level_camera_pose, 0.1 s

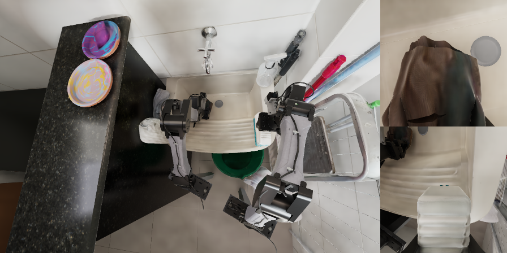R 126 761 174, -30 95 11, 95 30 -5, 38. L -161 1028 344, 12 91 41, 97 -1 -26, 57. Camera 876, -23 95 23, 97 23 0
R531690294470595511595530495038 L460757336512591541597499474057

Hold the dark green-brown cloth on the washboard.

R531691293471595510595530495000 L460756342511586550598500479016
